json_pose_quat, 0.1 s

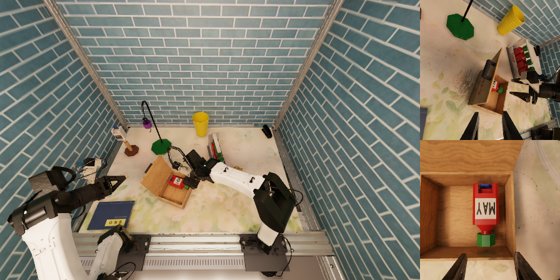R 262 45 109, 19 49 -85, 94 -35 2, 56. L 186 284 270, 70 -42 -57, -1 -81 58, 26. Camera -58 -60 801, 64 -1 -77, -1 -100 1
{"right": {"position": [0.262, 0.045, 0.109], "rotation": [0.149, -0.789, -0.552, -0.227], "gripper": 0.056}, "left": {"position": [0.186, 0.284, 0.270], "rotation": [0.285, 0.880, 0.111, 0.363], "gripper": 0.026}}

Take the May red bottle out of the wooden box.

{"right": {"position": [0.259, 0.050, 0.111], "rotation": [0.157, -0.784, -0.557, -0.226], "gripper": 0.055}}
